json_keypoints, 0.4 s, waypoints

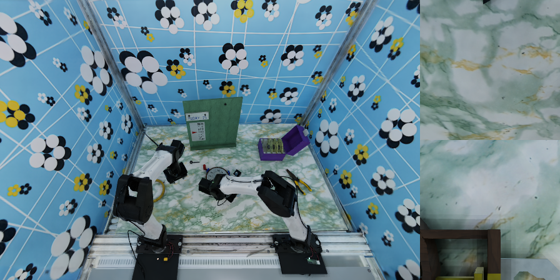R 248 -34 25, 45 -39 -80, -65 -76 0, 15. L 278 242 83, 0 -2 -100, 49 -87 2, 46. Camera -129 66 893, 64 1 -77, 0 -100 -2
{"right": {"points": [194.0, 12.4, 121.1, 259.5, -20.5, 24.5, 236.6, -47.4, 24.5]}, "left": {"points": [277.9, 244.8, 203.1, 294.2, 213.8, 83.7, 261.9, 271.1, 82.5]}}

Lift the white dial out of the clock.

{"right": {"points": [195.1, 12.0, 122.3, 254.5, -25.9, 24.6, 241.5, -41.1, 24.7]}, "left": {"points": [290.5, 182.8, 209.5, 313.9, 152.9, 90.1, 270.4, 209.8, 88.8]}}
